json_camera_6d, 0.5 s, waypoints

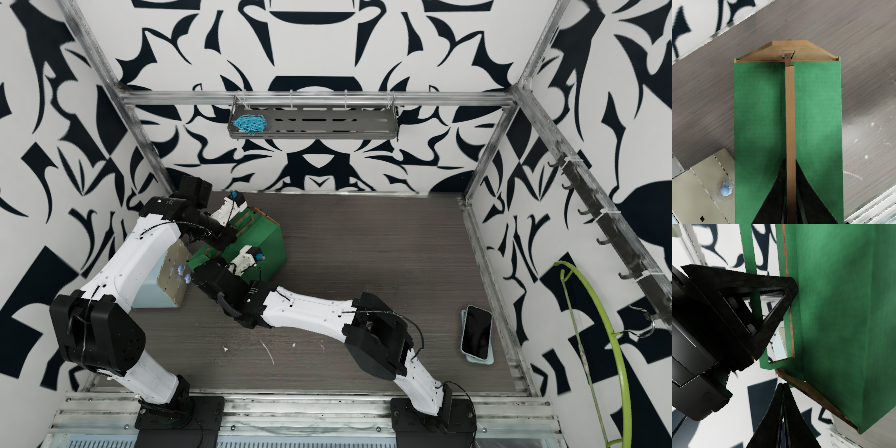R -316 101 782, -60 -32 73, 25 79 56, 0. L -282 40 857, 24 27 93, 83 44 -34, 6. Camera 914, 1 -62 -78
{"right": {"position": [-0.316, 0.101, 0.782], "rotation": [0.759, -0.515, 0.398, 0.246, 0.794, 0.556], "gripper": 0.000}, "left": {"position": [-0.282, 0.040, 0.857], "rotation": [0.497, -0.860, 0.116, 0.832, 0.435, -0.344], "gripper": 0.006}}

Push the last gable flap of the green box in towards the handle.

{"right": {"position": [-0.318, 0.106, 0.777], "rotation": [0.765, -0.514, 0.388, 0.252, 0.793, 0.555], "gripper": 0.000}, "left": {"position": [-0.282, 0.040, 0.857], "rotation": [0.497, -0.860, 0.118, 0.832, 0.434, -0.344], "gripper": 0.000}}
